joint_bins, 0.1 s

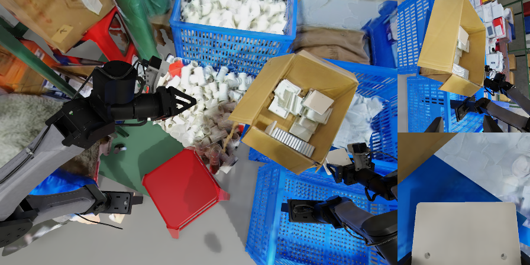R joints -59 70 24 -33 -35 -71, 180 -500 32, 57 18 -80, 27 -96 -2, 86. L joints -42 79 81 -31 25 -58, 263 73 342, 31 -84 -45, -16 -52 84, 39. Camera 37 25 803, 31 3 -95, 4 -100 -2

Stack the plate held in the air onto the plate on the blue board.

128 129 128 128 128 128 194 128 128 128 129 128 128 110
